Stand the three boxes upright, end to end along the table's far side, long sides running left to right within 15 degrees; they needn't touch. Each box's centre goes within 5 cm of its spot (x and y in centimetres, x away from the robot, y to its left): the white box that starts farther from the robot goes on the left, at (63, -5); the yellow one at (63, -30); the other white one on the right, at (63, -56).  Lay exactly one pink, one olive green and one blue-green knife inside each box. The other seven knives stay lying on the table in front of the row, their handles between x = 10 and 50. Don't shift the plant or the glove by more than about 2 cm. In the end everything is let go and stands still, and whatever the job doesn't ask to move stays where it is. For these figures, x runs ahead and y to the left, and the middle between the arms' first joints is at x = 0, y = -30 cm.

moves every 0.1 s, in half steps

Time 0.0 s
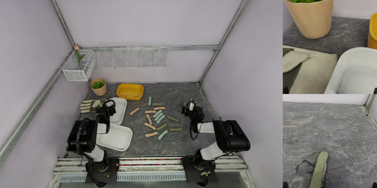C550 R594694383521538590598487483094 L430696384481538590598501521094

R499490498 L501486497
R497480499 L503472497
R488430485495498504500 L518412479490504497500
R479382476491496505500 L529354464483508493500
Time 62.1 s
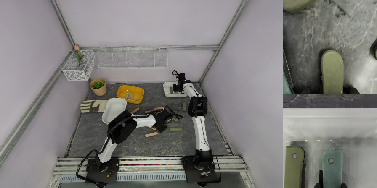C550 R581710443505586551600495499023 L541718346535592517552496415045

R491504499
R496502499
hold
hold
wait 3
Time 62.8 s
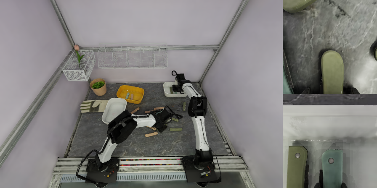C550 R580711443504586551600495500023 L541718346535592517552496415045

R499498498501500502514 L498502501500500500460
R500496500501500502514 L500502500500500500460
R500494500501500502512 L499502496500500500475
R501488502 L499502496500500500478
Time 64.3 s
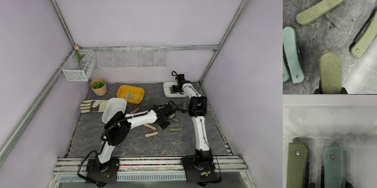C550 R580711443503586550600496500035 L541700344532593516557494418023

R489328498517492500500 L366416525483420506490
R456338473515476499500 L349418540485404505490
R423362451509460497500 L342422540487396505490
R382400426506438494511 L341436530488394507490
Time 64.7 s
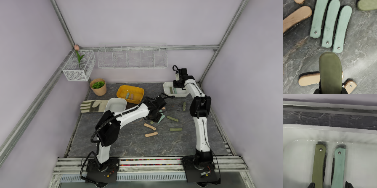C550 R574692440498583556599495510037 L522691352522596520587491451023

R355432412504424492511 L341450524488394509490
R345450405508414493506 L340460522491392510490
R345446413517412494500 L339464520495392508490
R347436419526410497500 L341468519497392510490
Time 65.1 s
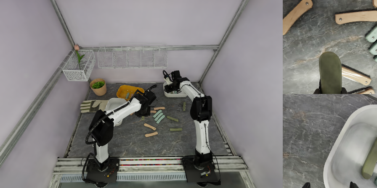C550 R551690422479585548587493550045 L502688359506597522600493501023

R349424423532408501500 L345470518499392509490
R346422422537408504500 L349474516503392509490
R345424418538406505500 L350478516506392511490
R346430415540408505500 L350482516507394512490
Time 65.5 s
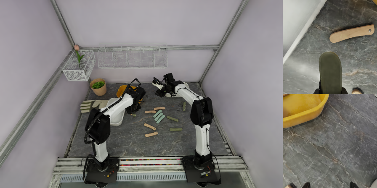C550 R529684408457579544556486581045 L482688366492598521585496552023

R345432413541408507500 L350490514507394514490
R365438419537416508500 L352498513508394516490
R382440428535426509500 L355508512507394519490
R423446451527448509500 L372514510507404519490
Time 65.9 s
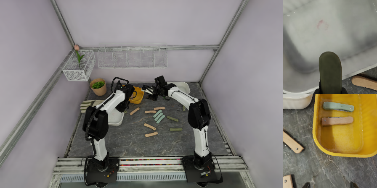C550 R510682396441573534523475594045 L463690371479596516553497585023

R455450469522464507500 L386510509507414519490
R479456484515480507500 L418496504508440516490
R490458491511488507500 L444486497505460515490
R494460496509494507500 L467480491502478512490
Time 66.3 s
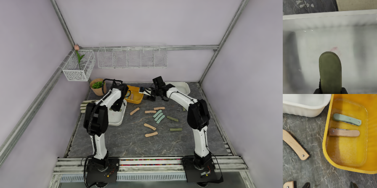C550 R505680393436571530511469595045 L449694375469595510520497598023

R499462496506496506500 L477478489502486510490
R499462496506496506500 L478480487499492509490
R500464494504496505500 L480480486497494510490
R500464494504496505500 L480480486497496510490
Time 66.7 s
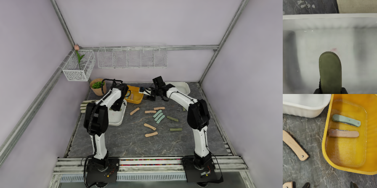C550 R505680393435570530510469594045 L449694375469594510517496598023

R500464494504496505500 L480480486496496508490
R500464494504496505500 L480480486496496508490
R500464494504496505500 L480480486496496508490
R501464496504498505500 L480480486496496508490
R501464496504498505500 L482480485496496508490
R500464494504498505500 L482480485496496508490
R500464494504498505500 L483482487496498508490
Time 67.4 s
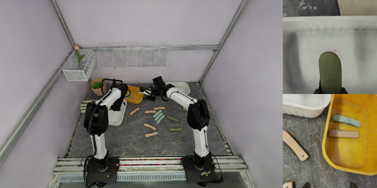C550 R505680393435570530510469594045 L448694375468594509517496599023

R501464496504498505500 L485484488498498507490
R501464496504498505500 L485484488498498507490
R501464496504498505500 L485484488498498505490
R501464496504498505500 L487484488498498505490
R500464494504498505500 L487486488498498505490
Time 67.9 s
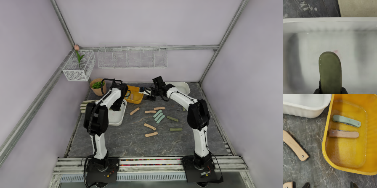C550 R505680393435570530510469594045 L448693375467594509516496599023

R501464496504498505500 L487486488498498505490
R501470496 L488486490498498505490
R501480496 L488486490498498505490
R499484496 L488486490498498505490
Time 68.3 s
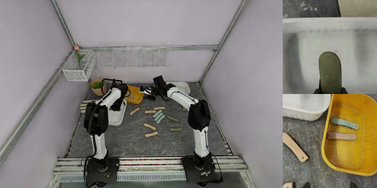C550 R505678393434569531510468594045 L448693375467594509516496599023

R499486498 L488486490498498505490
R501486497 L488486490498498505490
R501486497 L488486491
R499486498 L491488493
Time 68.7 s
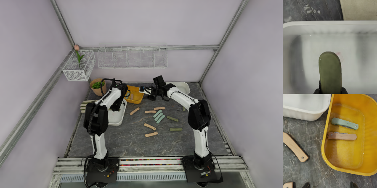C550 R505678393434569531510468594045 L447693374466594508516498599023

R499486498 L496490495
R501486497 L499492498
R501486497 L500492500
R501486497 L500492500
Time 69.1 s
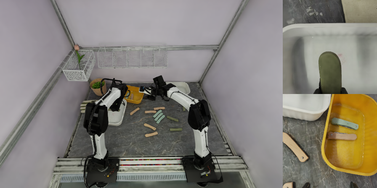C550 R505678393434569531510468594045 L446692373465593507516499599023

R501486497 L500494500
R501486497 L500494500
R491494499498502501500 L500504500
R483504500495506498500 L500514500
R465524504492512495500 L499534498
R448548508486520490500 L499554498502498499490
R437584514481524483500 L499570498
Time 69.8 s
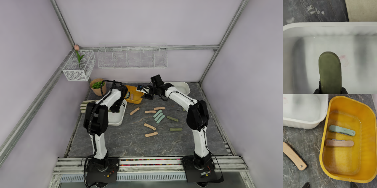C550 R498675393434568533513467594045 L446697372464593506515500599023

R437618519475528479500 L499576504
R446630522477530478500 L500582506
R453624523480530480500 L500582506504498499490
R461606527486524484500 L501574508
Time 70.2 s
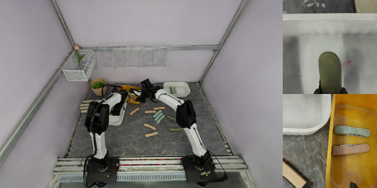C550 R488688395441574532519474595045 L445706371464593505514500599023

R463594528489520487500 L501564508506498498490
R475584524492514490500 L503550508
R482580519492510490500 L501540504
R489572510494508489500 L501530504
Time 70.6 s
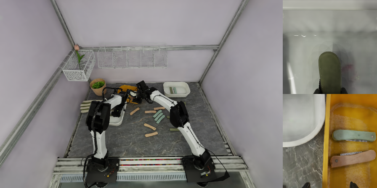C550 R481697399444576534523475594045 L445712372465593507514498599023

R491564510495506491500 L500526500
R496554501495506491500 L501522497
R496546501495504491500 L501520496
R500544500495504491500 L500520494
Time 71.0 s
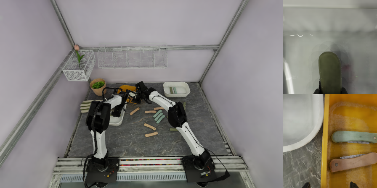C550 R480699400445576534523475594045 L445713373465593508513496599023

R502542499495504493500 L500520494
R505548496495504491500 L500520494
R505548496495504491500 L499520492
R505548496495504491500 L499518492
R505548496495504491500 L499518492
R505548496495504491500 L500518494
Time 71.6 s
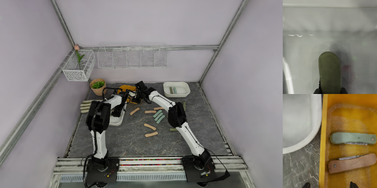C550 R480699401445576534524475594045 L445713373465593508513496599023

R505548496493504492500 L499518492
R505542496494504494500 L500518494
R503528497496502495500 L499518492
R502510499 L499518492
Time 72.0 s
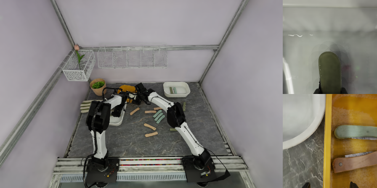C550 R480704400448579533524476594045 L445713373465593508513496599023

L499518492
L500518494
L500518494
L500516494
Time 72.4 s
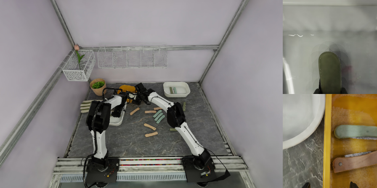C550 R480704400448579533524476594045 L445714373465593508513497599023

L501512496
L501512496
R500496500 L501510496
R498492501 L501510496
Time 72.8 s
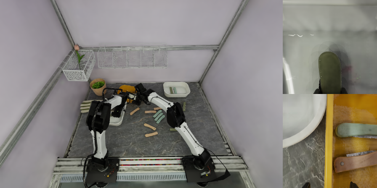C550 R480705400449579533524477594045 L445714373465593508513497599023

R499490503 L501510496
R499492503 L501510496
R499492503 L501510496
R501494502 L501510496
R500494500 L501508497
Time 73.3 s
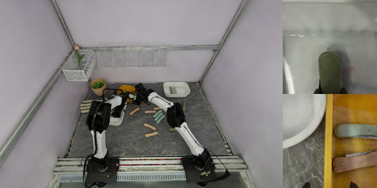C550 R480705400449579533524477594045 L445715372465593507513497599023

R501494502 L502504499
R500494500
R500494500
R500494500501500502460 L502502499500500500514
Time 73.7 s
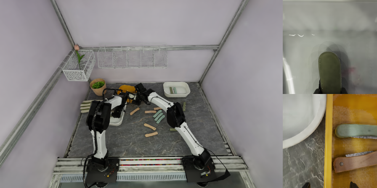C550 R480705400449579533524477594035 L445715372465593507513497599023

R500494500501500502460 L502502499500500500514
R500494500501500502475 L502502499500500500513
R500496500498500501494
R500494500501500502494
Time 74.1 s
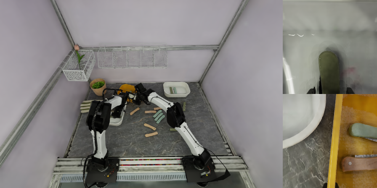C550 R480705400449579533525476594006 L445715372465593507513497599035

R500494500501500502494
R498486501
R498478501503500503494
R499450503506500506494
R499424503507500508494
R503400509510498509494 L500488500
R510378516515498512494 L500476500
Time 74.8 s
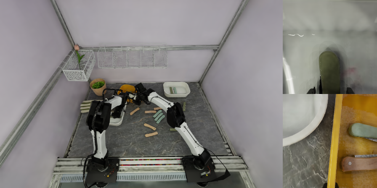C550 R481705399450580532524478594006 L445715372465593507513497599035

R532372546521492516494 L500440500
R551376571528486520494 L501402502
R590382595530480519494 L504378505502506499500
R620390608534476518494 L507368502501512497500
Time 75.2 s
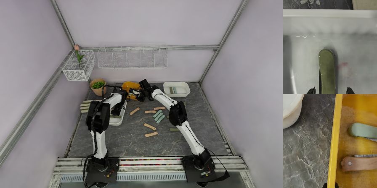C550 R491700407447578532522476595006 L445706374465593507513498599035

R635404585527470511494 L518386491492536496500
R637424557522464507494 L529410485482556498500
R626446512511460502494 L545428484475580496510
R618466481503460501494 L555432487473594495510
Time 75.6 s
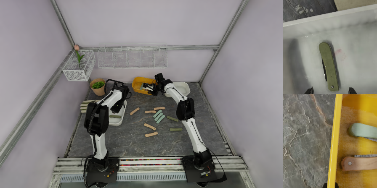C550 R515698419446578532516472595006 L448697373466594508532504595040

R588476460499462503494 L559428492474602492506
R567472455498468505494 L560422495478606491500
R530450470503474509494 L561420497478610493500
R507438478505480509494 L562422495478610493500
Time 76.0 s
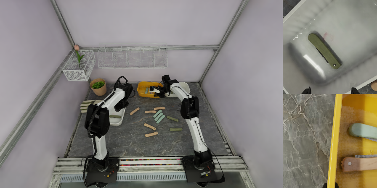C550 R530705415445581520504479598006 L457690371472595510572514568045

R494438483503486509494 L564424494481612494500
R491438488503490509494 L563424492481612494500
R490444495506492511494 L557428492485604495500
R488452496506492511494 L551430494488596496500
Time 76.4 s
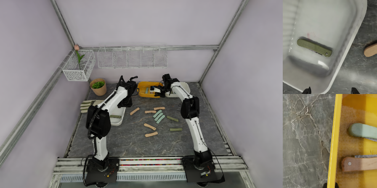C550 R531702414445582517501480598006 L466682370478597512597520516045

R490458497506492511494 L538442495494572496500
R489458498506492511494 L528452494496550495500
R487458500507492512494 L518462496500530494500
R488458502509492512494 L514464497503518490500
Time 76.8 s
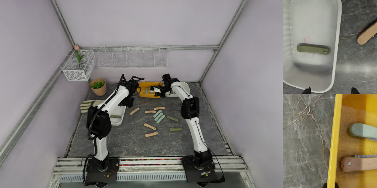C550 R531701413445582517501481598006 L469679369480597511597521492045

R488460502507492512494 L513468500505512490500
R489462500506494511495 L513468500507508489500
R489462500506494511494 L513468500507506489500
R489468500506494511494 L511468500507506489500
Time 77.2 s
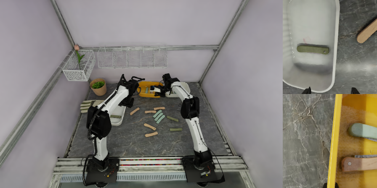C550 R531701413445582517501480598006 L469679369480597511597521489045

R489468500506494511494 L511468500507504489500
R489468500506494511494 L511468500507504491500
R489468500506494511494 L513468500507504491500
R489468500506494511495 L511468500507504491500
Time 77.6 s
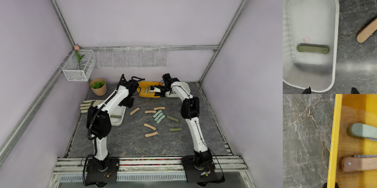C550 R531700413444582517500480598006 L469679369480597511597521489045

R490468502506494511494 L511468502507504491500
R492470503505496509495 L511468502509504490500
R497474503506496506494 L511468502509504490500
R499476504506498504494 L511468502509504490500
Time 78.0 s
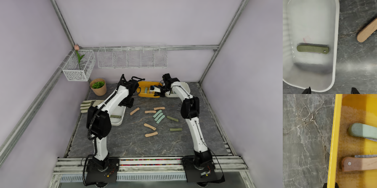C550 R530700413442580515499481598006 L469679368480597511597521489045

R499476504506498504494 L511468502509504490500
R499476504505500502495 L511468502509504490500
R499476504505500502495 L511470502507504491500
R500476506505500502495 L510476505505502492500
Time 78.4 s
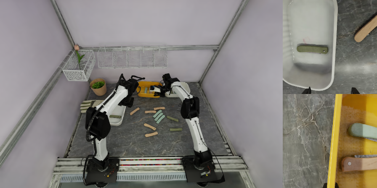C550 R529700412442580515499480598006 L469677368482598513597519489045

R502476506505500502495 L508486504504502494500
R502476506505500502495 L503496501
R500476506505500502494
R500476506505500502495
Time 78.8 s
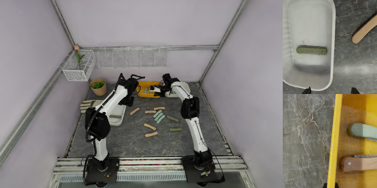C550 R529699413442580515499480598006 L470675369484598515598518488045

R500476506505500502495
R502476506505500502495
R500476506505500502495
R499478504
R499478504
R501480504
R499480504
R499486504 L498516501
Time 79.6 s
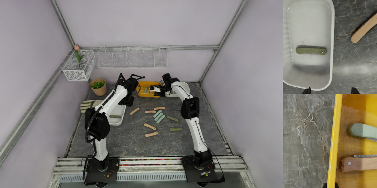C550 R529699413441580515499480598006 L470675369485598515598517488045

R499492504 L494530502498502501500
R498504507 L489556506498504501500
R498516507 L488574513500506500500
R498524507 L482588521
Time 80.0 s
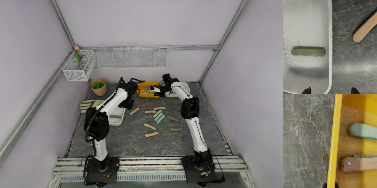C550 R529701413441579516499480598006 L469685367484598512597518485045

R498530507 L481592530506504498500
R497522510 L485586535508502497500
R497520510 L488584538509502497500
R500516506 L492576537508500497500
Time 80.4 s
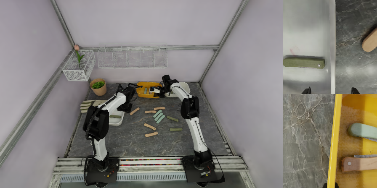C550 R529703414441579517499478598006 L466697369485598514597518484045

R501516504 L493576532
R501514502 L493566528
R501512502 L493558522500496500500
R501512502 L495544515
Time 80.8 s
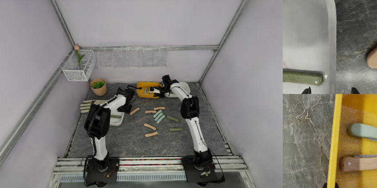C550 R529704414441579517499478597006 L465704372486598516597517484045

R501512502 L495534508
R501512502 L495530504
R501512502 L494528500494498502500
R501512502 L493528498492498503500
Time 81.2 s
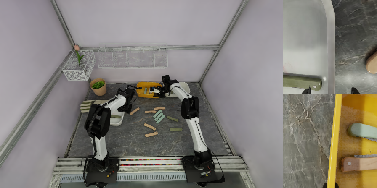C550 R529704414441579517499478597006 L465704374486597518597516485045

R501512502 L492528496492498503500
R500512500 L492528496492498503500
R500512500 L492528496492498503500
R502512499 L492528496492498503500
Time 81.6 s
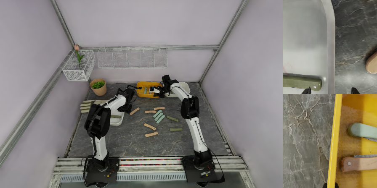C550 R529704414441578518499477597006 L465705374486597518597516485045

R501512497 L492528496492498503500
R501512497 L492524496492498503500
R501512497 L495516498
R501512497 L497506499
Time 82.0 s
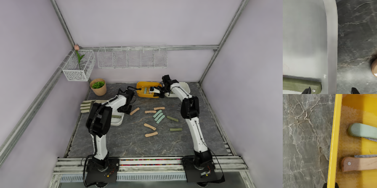C550 R529704415441578518499477597006 L464708373485598515597517485045

R501512497
R501512497
R501512497
R501512497
R501512497
R501512497
R501512497
R499512498
R499512498
R499510498
R502508499
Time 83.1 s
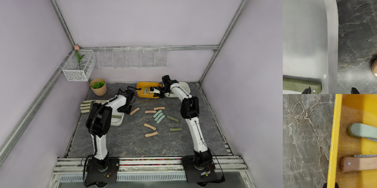C550 R529704414441578518499477597006 L464708373485598515597517485045

R502506499
R501506497
R501506497
R501506497 L502494499
R501506497 L502488499
R501506497 L507458495
R501506497 L511430490
R501506497 L519388487
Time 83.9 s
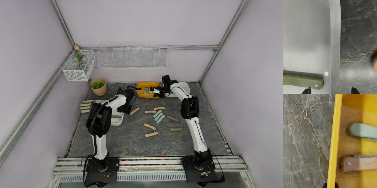C550 R529704415440578518499477597006 L464705372484598512597518485045

R499506496 L524356483506498498500
R501506497 L527334475506498498500
R501506497 L524330466
R501506497 L515352460
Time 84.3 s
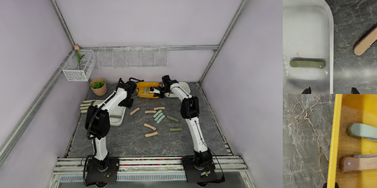C550 R529704415440578518499477597006 L469684373486598516598516485045

R499506496 L507374455
R501506497 L499412456
R501506497 L497440463
R501506497 L494468470
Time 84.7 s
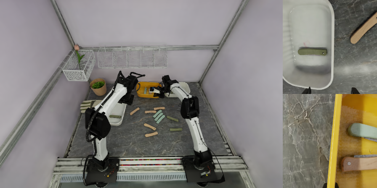C550 R529704415440578518499477597006 L470672370486598514598516486045

R501506496 L497478480
R501506497 L500480489
R501506497 L502480495
R501506496 L503480497
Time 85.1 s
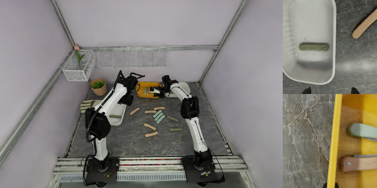C550 R529704415440578518499477597006 L470672368485598512597517485045

R501506496 L504480499506500498500
R501506496 L504480499506500498500
R501506497 L504480499506500498500
R501506497 L506480498506500498500
R501506497 L506480498506500498500
R501506496 L504480499506500498500
R501506496 L504480499506500498500
R503506497 L504480499506500498500
R503506497 L504480499506500498500
R501506497 L504480499506500498500
R501506496 L503482497
R501506496 L501486496
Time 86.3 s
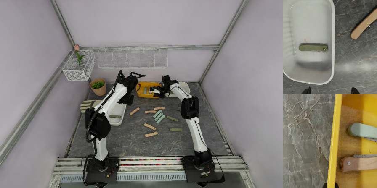C550 R529704415440578518499477597006 L470671368485598513597517485045

R501506496 L499488496
R501506496 L497490499
R501506497 L497492499
R503506497 L497492499
R503506497 L497492499
R501506496 L497492499
R501506496 L497492499
R501506496 L497492499
R503506497 L496504501
R501506496 L494518502
